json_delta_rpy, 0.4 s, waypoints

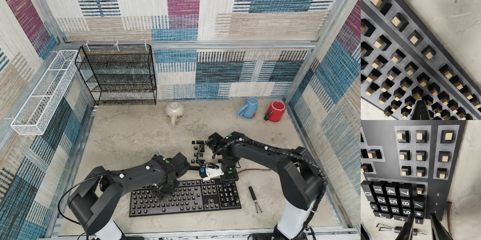R 228 -131 51, -17 -4 -99, 99 4 -17, 22. L 183 120 29, -2 2 -100, 74 -67 -3, 0. Camera -117 55 899, 63 0 -78, -2 -100 -2

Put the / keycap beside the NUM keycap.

{"right": {"position": {"x": -6.9, "y": 3.2, "z": -17.2}, "rotation": {"roll": 1.5, "pitch": 0.5, "yaw": 0.0}}, "left": {"position": {"x": 3.7, "y": -4.9, "z": -15.8}, "rotation": {"roll": -1.0, "pitch": -0.9, "yaw": -0.5}}}
